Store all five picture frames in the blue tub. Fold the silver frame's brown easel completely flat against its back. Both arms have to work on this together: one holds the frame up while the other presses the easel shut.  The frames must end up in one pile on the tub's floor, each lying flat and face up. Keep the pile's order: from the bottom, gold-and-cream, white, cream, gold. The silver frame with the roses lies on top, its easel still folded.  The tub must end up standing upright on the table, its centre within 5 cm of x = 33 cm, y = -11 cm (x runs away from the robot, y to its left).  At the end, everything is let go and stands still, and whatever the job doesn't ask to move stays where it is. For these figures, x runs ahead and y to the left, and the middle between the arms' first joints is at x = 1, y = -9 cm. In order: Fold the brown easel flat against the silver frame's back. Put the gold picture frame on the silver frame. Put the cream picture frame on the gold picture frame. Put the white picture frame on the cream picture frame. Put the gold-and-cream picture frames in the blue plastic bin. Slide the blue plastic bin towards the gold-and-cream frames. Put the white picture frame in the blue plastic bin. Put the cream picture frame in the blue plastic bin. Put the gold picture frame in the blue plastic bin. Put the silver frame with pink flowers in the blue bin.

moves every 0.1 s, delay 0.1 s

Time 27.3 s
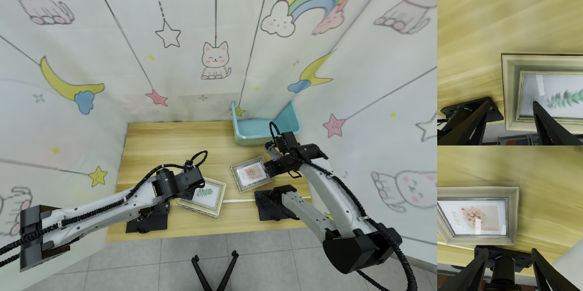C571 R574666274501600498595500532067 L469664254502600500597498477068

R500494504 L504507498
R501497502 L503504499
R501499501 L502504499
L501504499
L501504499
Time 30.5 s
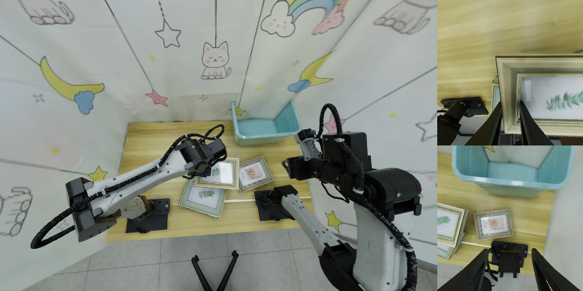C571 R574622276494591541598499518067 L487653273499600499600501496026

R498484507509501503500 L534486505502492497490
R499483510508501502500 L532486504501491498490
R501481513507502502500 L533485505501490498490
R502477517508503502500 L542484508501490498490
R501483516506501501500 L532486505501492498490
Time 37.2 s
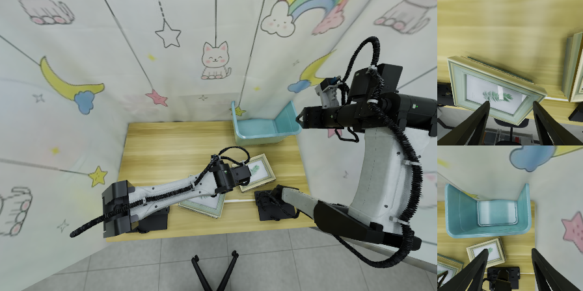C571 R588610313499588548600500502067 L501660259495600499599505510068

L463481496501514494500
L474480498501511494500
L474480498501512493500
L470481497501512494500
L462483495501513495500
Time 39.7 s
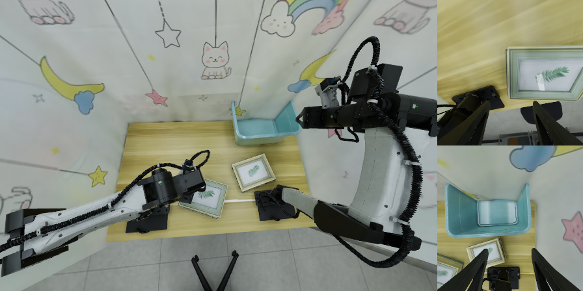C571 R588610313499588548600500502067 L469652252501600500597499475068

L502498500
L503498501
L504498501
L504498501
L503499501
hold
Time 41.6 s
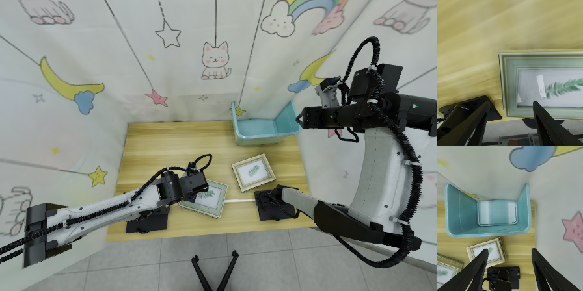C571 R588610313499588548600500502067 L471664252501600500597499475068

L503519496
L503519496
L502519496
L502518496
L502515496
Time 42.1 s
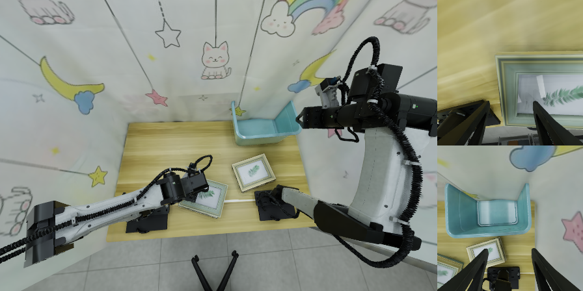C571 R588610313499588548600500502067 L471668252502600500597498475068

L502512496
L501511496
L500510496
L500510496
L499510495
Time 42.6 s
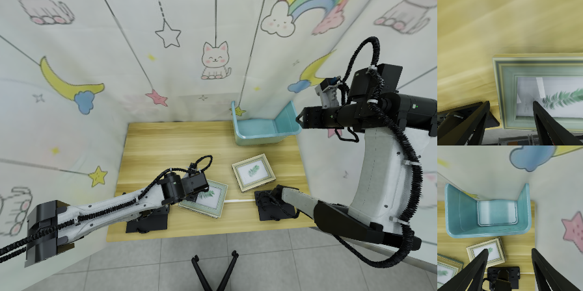C571 R588610313499588548600500502067 L472669252502600500597498475068

L499509496
L500506498
L499506498
L498506498
L498506498
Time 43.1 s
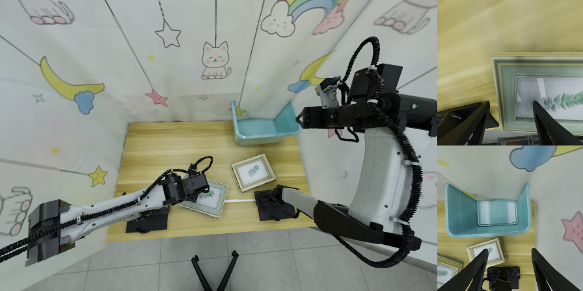C571 R588610313499588548600500502067 L472670252502600500597498476068

L498506498
L498506498
L498506498
L498506498
L498506498
L498506498
L498504498499500501460
L499502499499500501460
L495501500500500503460
L495501500500500503470
L495501500500500503474
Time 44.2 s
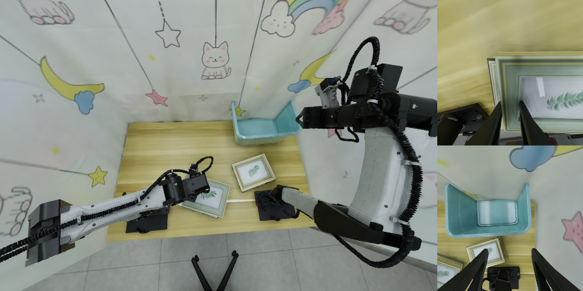C571 R588610313499588548600500502067 L473670252504600500597496476027

L495501500500500503474
L495488500500500503474
L495476500
L496460500500498503490
L500447502500496501490
L512455512501492500490
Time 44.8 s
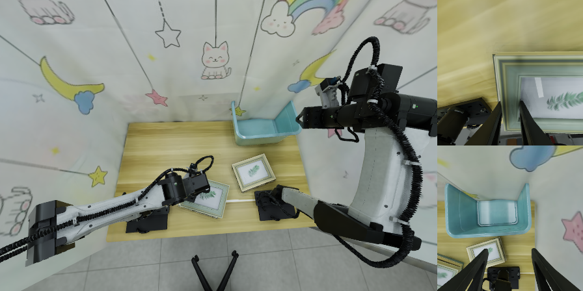C571 R588610313499588548600500502067 L473665251502600499597498477027

L518469520500489501490
L522483525500488502490
L525490530500487502490
L529488532501487500490
L531487533502487499490
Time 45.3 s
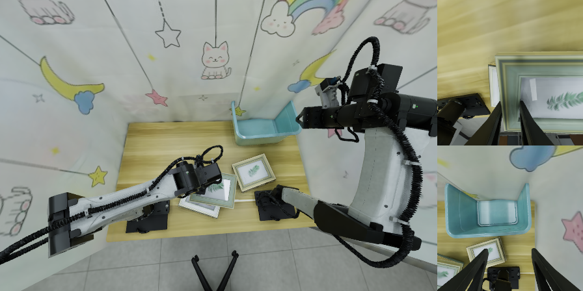C571 R588610313499588548600500502067 L483659259500600499599500488027

L534487532502486498490
L534488529501486499490
L534489528501486499490
L536489520501485499490
L537489513501485500490
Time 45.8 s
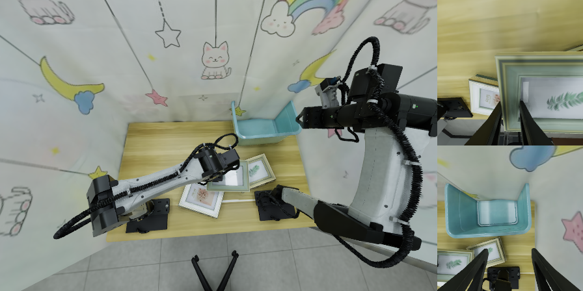C571 R588610313499588548600500502067 L498659269501600499600499502027

L538488507501485500490
L539488500501486500490
L539489493500486501490
L537489491500486501490
L537492492500485501490
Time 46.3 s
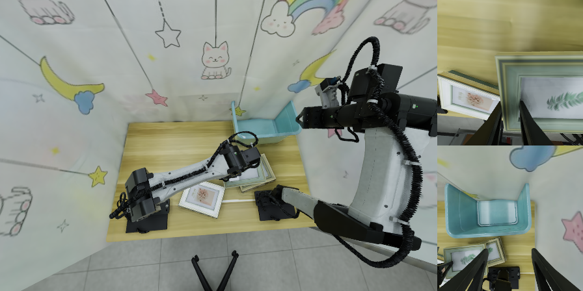C571 R588610313499588548600500502067 L516658271502600500598498518027

L535494492500484502490
L533495492500485502490
L519495494500488502490
L505502496500492503490
L496506499500495503490
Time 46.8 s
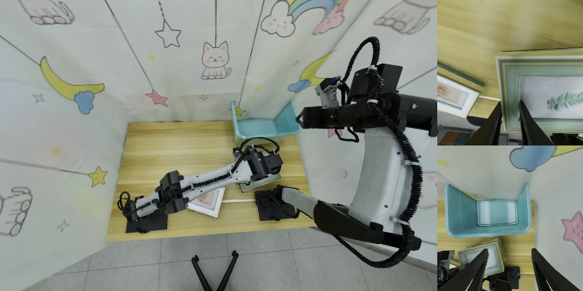C571 R588610313499588548600500502067 L532660268503600501595497532027

L498510501500497502490
L498509502
L502509503
L504508503
L504508504
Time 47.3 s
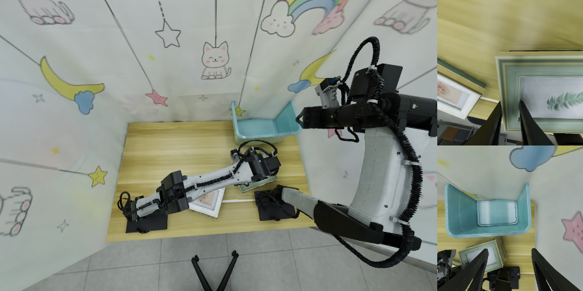C571 R588610313499588548600500502067 L530665268498600500594502535027

L505506504502499497490
L506504504502499496490
L505504504502500497490
L501504502
L497501501
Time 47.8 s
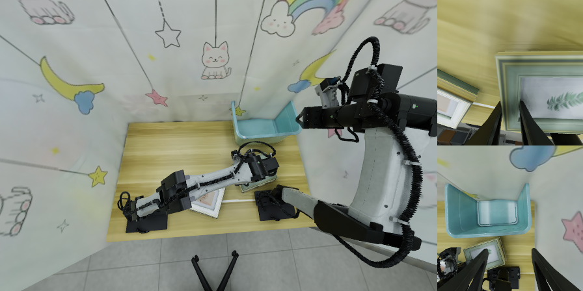C571 R588610313499588548600500502067 L532669268502600501593498536027

L495500501
L495499501
L495499501
L495499501
L494499501
L495499501
L495499501
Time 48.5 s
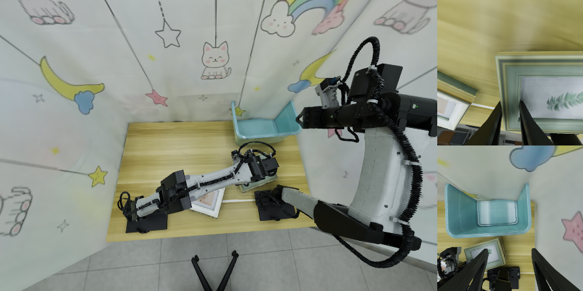C571 R588610313499588548600500502067 L533669268502600501593497536027

L495499501
L495499501
L495499501
L495499501
L495499501
L495499501
L495498501500500502540
L496497501500500502540
L497496500500500501534
L506495502
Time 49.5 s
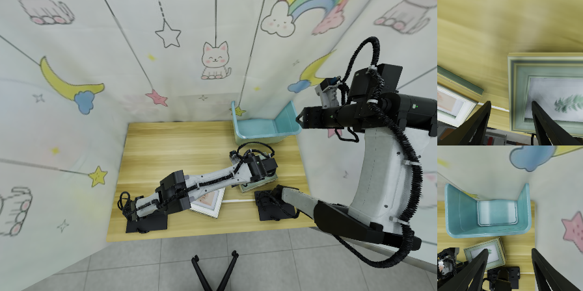C571 R588610313499588548600500502067 L530669268498600500593502536065

L508491502501500497500
L508486502501500497500
L508471502501500497500
L511459503501500495500
L498459499501503495500
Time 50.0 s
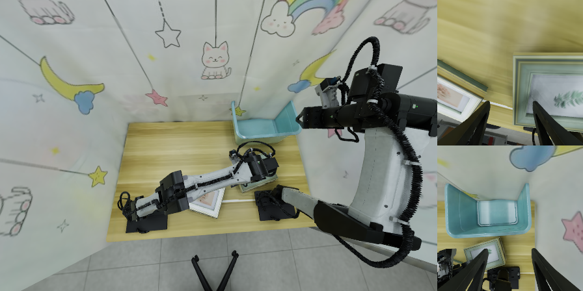C571 R588610313499588548600500502067 L529664268498600501593502536067

L480470494500507498500
L465483489499511500500
L465480489500513495500
L471479491501514490500
L494482497502511486500
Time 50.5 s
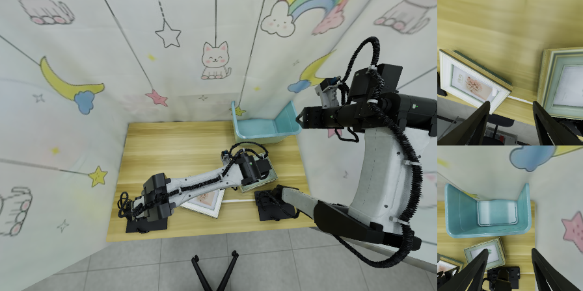C571 R588610313499588548600500502067 L513659263488599498596512526067

L499487498502511485500
L496493498502512486500
L484494494502514488500
L497489498502511486500
L498487499503511485500
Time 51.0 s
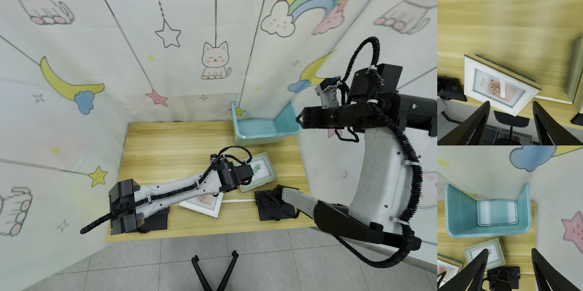C571 R588610313499588548600500502067 L499658258488599498598512512067

L495491499502512485500
L483494495502513488500
L496491499502510487500
L497491500502510487500
L493493499502512487500
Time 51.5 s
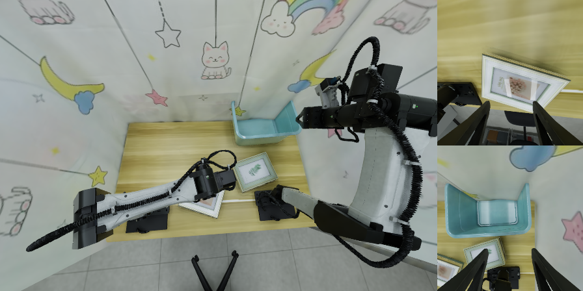C571 R588610313499588548600500502067 L487658254491600498600509499067

L485496496501512489500
L494492499502510488500
L500492501502509487500
L501494502502508489500
L500495501502507489500
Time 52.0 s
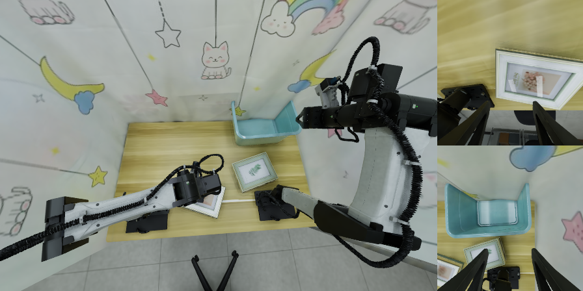C571 R588610313499588548600500502067 L476658251492600498599508486067

L504493502502506489500
L507493503502505489500
L509494504502504490500
L508494504501503491500
L509494504501503491500
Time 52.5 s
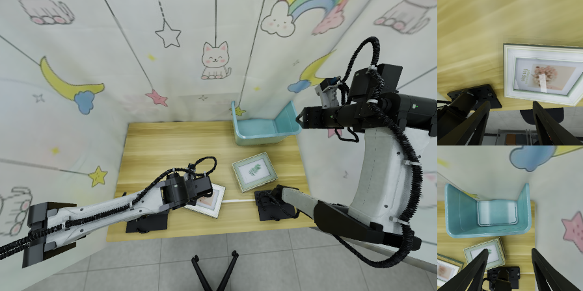C571 R588610313499588548600500502067 L470658249493600498598506479067

L508494503501503490500
L507494502501503491500
L510493503501502491500
L514493504501501491500
L514493504501500492500
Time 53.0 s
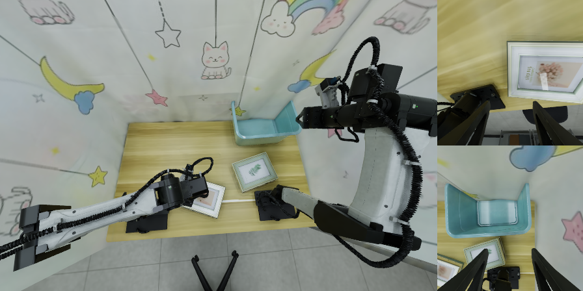C571 R588610313499588548600500502067 L468658249494600499597505476067

L514494504501500492500
L514494504501499492500
L514494504501499492500
L514494503501500492500
L514494503501500492500
L513495502501500494500
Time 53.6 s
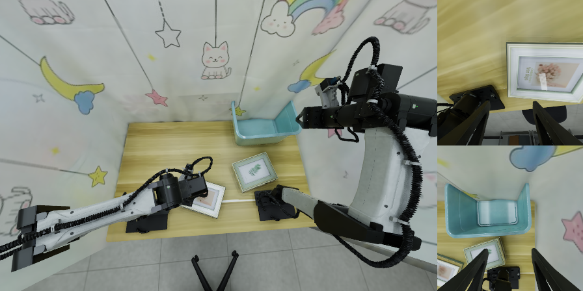C571 R588610313499588548600500502067 L469658249496600499597503476067

L510496501500500495500
L508497500500500497500
L505498500
L503499499
hold
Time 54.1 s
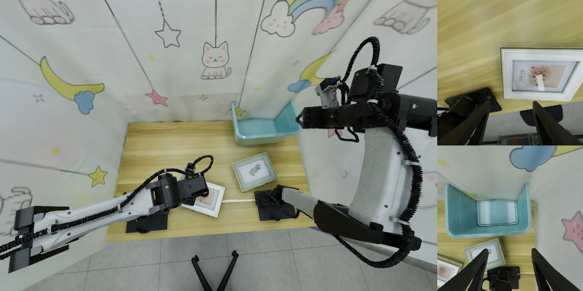C571 R588610313499588548600500502067 L471657250501600501597499476067

hold
hold
L498516500499501500500
L497529501499502500500
L495530500
L495531501
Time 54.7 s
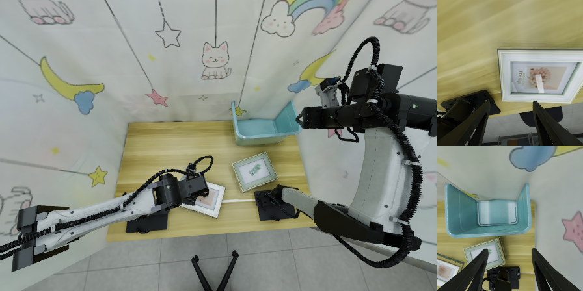C571 R588610313499588548600500502067 L471660250502600500597498475067

L498528502
L497530502500502501500
L496524501
L497522501
L496521500
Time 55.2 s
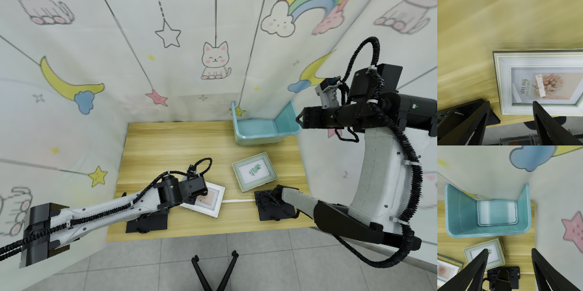C571 R588610313499588548600500502067 L472668250504600500596497473067

L494521500499500503500
L493520499499500504500
L494518500499500503500
L493519499499500503500
L492519499499500504500
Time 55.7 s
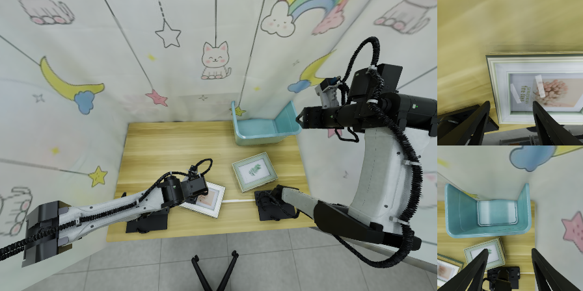C571 R588610313499588548600500502067 L472672250505600501596496473067

L492518499499500504500
L492515499499500504500
L492512499499500504500
L491510498499500504500
L490510498499500504500
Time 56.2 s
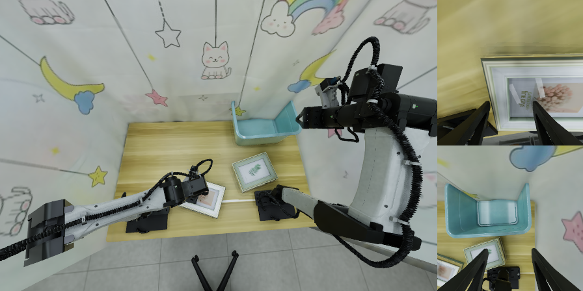C571 R588610313499588548600500502067 L473674251505600501596495473067

L490510498499500504500
L490510498499500504500
L492508498499500504500
L494506499499500503500
L494506499499500503500
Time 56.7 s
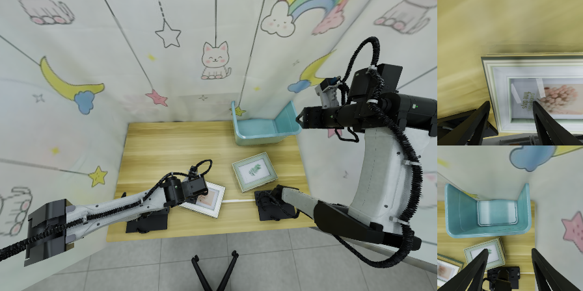C571 R588610313499588548600500502067 L472675250504600501596496473067

L494506498499500503500
L494506498499500503500
L494506498499500503500
L494506498499500503500
L494506498499500503500
L494506498499500503500
L494506498499500503500
L494506498499500503500
L495504499499500503460
L497502499499500503460
L495502499500500504460
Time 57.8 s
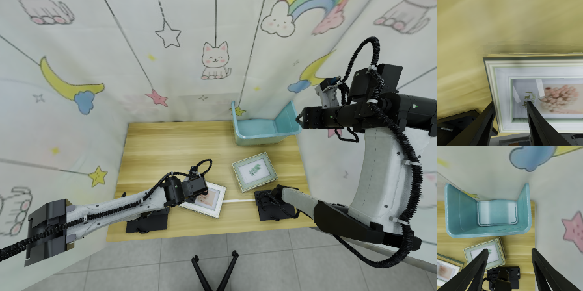C571 R588610313499588548600500502067 L472675250505600500596495473039

L500500500500500500471
L500500500500500500473
L500500500500500500474
L500500500500500500474
L498500500500500502490
L496501499500500504490
L496501499500500504490
L496501499500500504490
L496487499500500504490
L496473499500500504490
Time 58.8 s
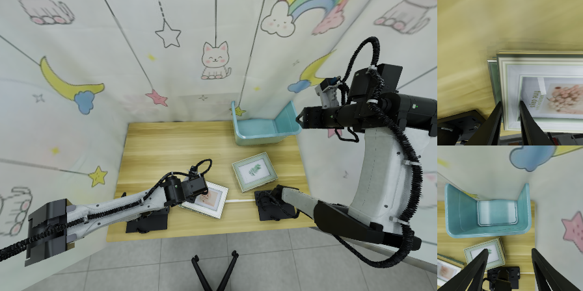C571 R588610313499588548600500502067 L472675250505600500596495474027

L496455499500498504490
L498441500501495502490
L508434509501489500490
L513433516501483501490
L519451523501482502490
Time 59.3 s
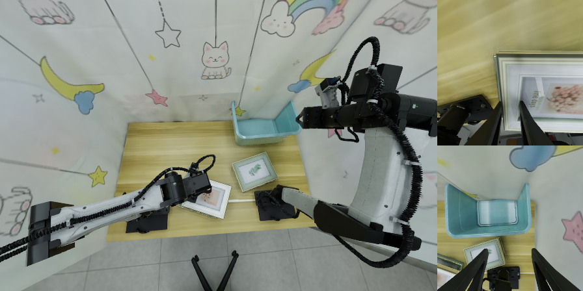C571 R588610313499588548600500502067 L476660252504600499597496477027

L521474525499483504490
L520490525499485505490
L514492518499489504490
L521488520501489500490
L526487522502489499490
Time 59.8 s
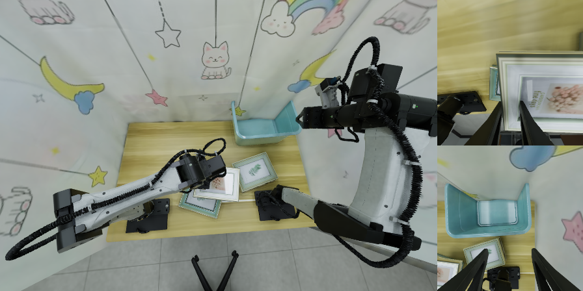C571 R588610313499588548600500502067 L486654262501600499600499494027

L533488526502487499490
L524490520501489500490
L526490514501489501490
L530489509501488501490
L539489508501487500490
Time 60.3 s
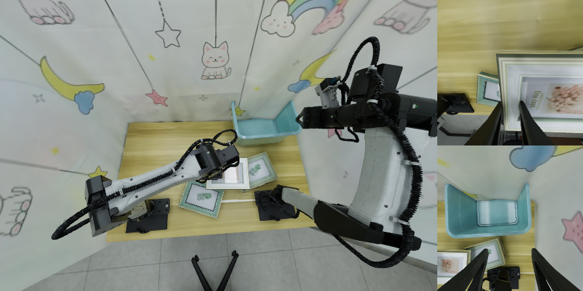C571 R588610313499588548600500502067 L497653271501600499600499506027

L529491504501489500490
L528491495501489501490
L531489489500489502490
L540489488501488501490
L530491489501490501490
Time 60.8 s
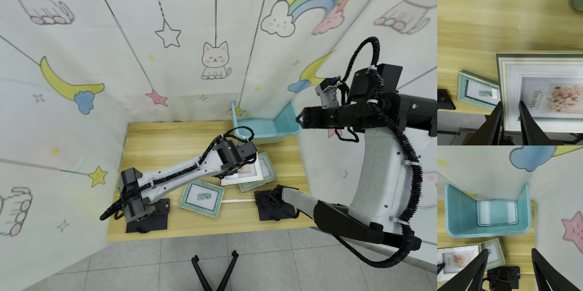C571 R588610313499588548600500502067 L512653273502600500598498518027

L526493488500489501490
L527492488500488501490
L536491488501487500490
L528493487501489501490
L515504487500492503490
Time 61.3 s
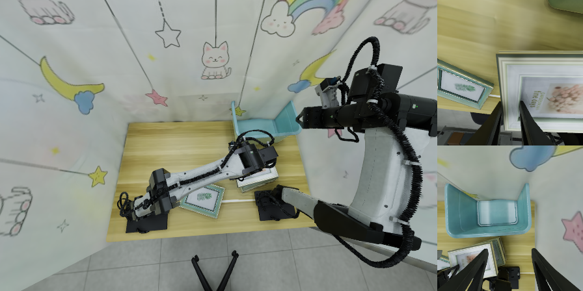C571 R588610313499588548600500502067 L528653272505600501596495529027

L504510490499493505490
L502513493499494505490
L503509494500496503490
L503506494501497501490
L503503494
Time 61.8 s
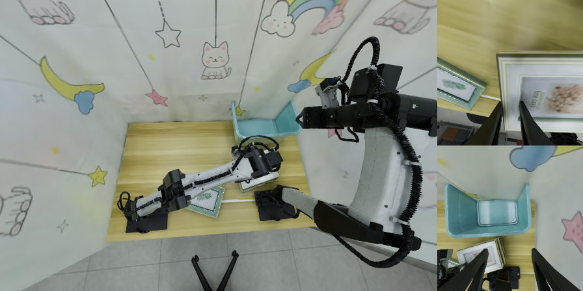C571 R588610313499588548600500502067 L531660270500600500594500535027

L503504494
L504502495
L504500495
L501501494
L499501494
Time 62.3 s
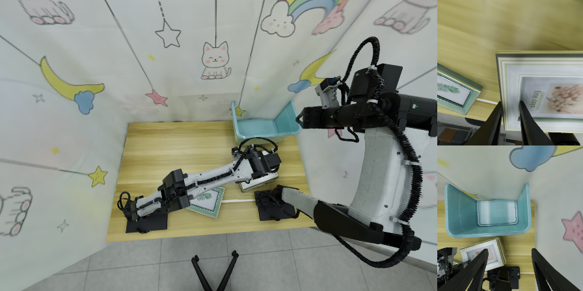C571 R588610313499588548600500502067 L532664270501600501594499535027

L497501493
L497500493
L497500493
L497500493
L497500493
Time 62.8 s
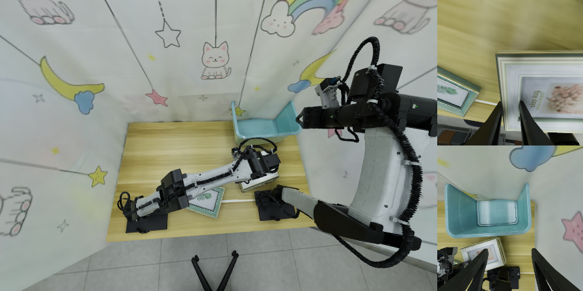C571 R588610313499588548600500502067 L532665270503600501593497535027

L497500493
L497500493
L497499494
L497499494
L498499495
L497500496
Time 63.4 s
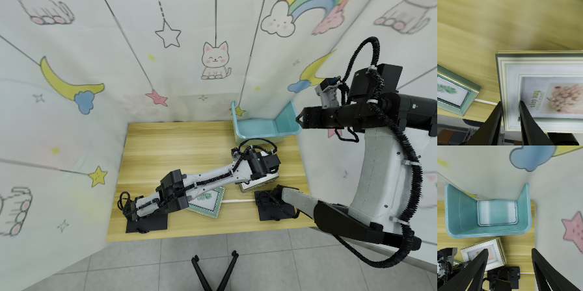C571 R588610313499588548600500502067 L532665270503600501593497537027

L497499497
L497499498
L497500498
L497500499
L497500500
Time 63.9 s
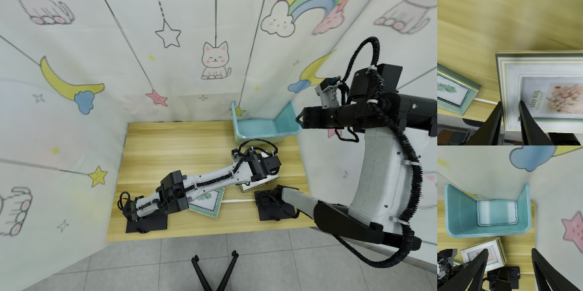C571 R588610313499588548600500502067 L532664269502600501593497537027

L497500500
L497500500
L497500500
L497500500
L497500500
L497500500
R497503500498493497492 L497499500500501502540
R493507500496486494492 L497498500500500502540
R491511500495479492500 L498497501500500501534
R488514499493476490500 L508497504500500497500
R488516499492474490500 L509496505500500496500
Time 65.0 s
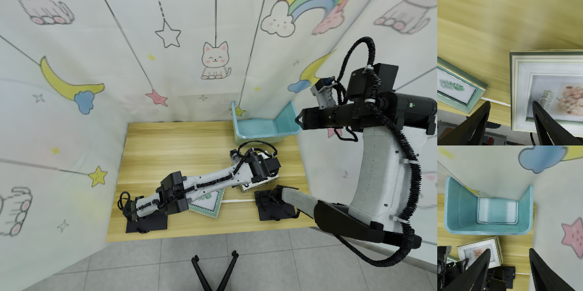C571 R586611313498589546599495514060 L529664267497600501593502536067

R488518498492474489500 L509494505500500496500
R490519497491474489500 L512491505500500495500
R490519496491473489500 L513488506500500494500
R490519497492473489500 L514482506501500493500
R490519496492473489500 L513478506501500493500
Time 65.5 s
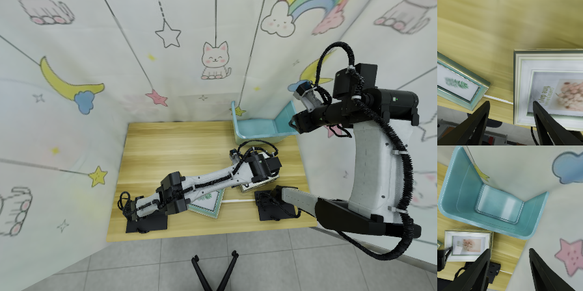C571 R582615315495592540589486543060 L529661267496600501593503536068

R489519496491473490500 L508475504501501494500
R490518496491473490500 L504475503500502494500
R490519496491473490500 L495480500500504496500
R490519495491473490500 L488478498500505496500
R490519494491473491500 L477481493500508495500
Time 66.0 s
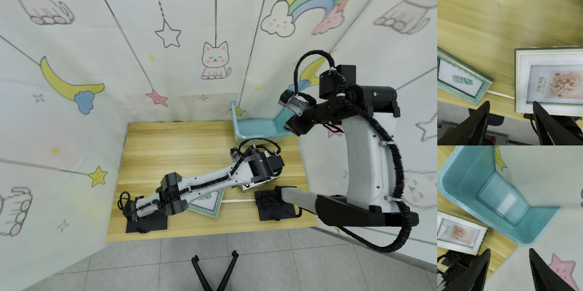C571 R577619316494594533569480570060 L527656267496600501594503534068

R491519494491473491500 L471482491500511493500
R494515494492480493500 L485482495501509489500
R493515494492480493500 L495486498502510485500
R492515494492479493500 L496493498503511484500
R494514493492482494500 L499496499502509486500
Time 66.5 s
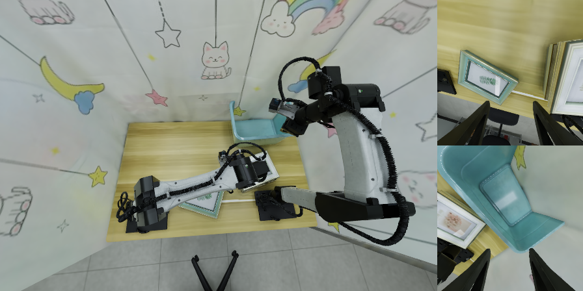C571 R573622317494596528546478586060 L510655261488599498597512523068

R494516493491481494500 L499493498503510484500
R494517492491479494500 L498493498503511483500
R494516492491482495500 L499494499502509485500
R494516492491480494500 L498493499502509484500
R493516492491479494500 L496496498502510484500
